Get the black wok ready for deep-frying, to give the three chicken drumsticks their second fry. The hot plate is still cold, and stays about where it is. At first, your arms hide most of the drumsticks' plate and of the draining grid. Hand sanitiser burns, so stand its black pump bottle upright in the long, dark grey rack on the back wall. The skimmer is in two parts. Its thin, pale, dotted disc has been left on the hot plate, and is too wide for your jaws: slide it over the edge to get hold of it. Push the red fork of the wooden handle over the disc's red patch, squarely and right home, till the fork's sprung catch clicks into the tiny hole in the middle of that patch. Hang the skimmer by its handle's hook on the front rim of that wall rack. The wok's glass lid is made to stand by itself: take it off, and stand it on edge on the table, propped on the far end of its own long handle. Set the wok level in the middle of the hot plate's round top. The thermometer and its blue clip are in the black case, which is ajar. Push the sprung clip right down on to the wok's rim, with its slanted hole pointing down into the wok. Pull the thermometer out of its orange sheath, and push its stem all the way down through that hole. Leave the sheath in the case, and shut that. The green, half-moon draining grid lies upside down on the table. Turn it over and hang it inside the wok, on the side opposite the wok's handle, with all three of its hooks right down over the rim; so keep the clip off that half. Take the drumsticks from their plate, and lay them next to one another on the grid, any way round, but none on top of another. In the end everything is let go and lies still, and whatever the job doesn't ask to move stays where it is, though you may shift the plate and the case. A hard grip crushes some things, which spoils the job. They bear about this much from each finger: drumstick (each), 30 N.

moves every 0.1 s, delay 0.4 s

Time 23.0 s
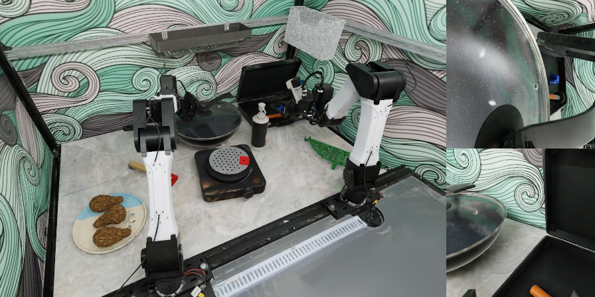C539 R551633478421512560559492580066 L474632478555547569551416517007

R504522458500483498507 L500505498
R505526455499482498500 L500505498
R505524461498484498500 L500505498
R504524465495487499507 L500505498
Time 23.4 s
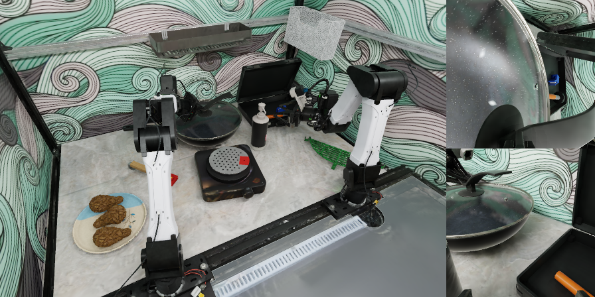C539 R552637468413512548548491587072 L474632478555547569551416517007

R505526468493489499507 L500505498
R505528470490491499500 L500505498
R505527473489492499500 L500505498
R505525476489494499500 L500505498
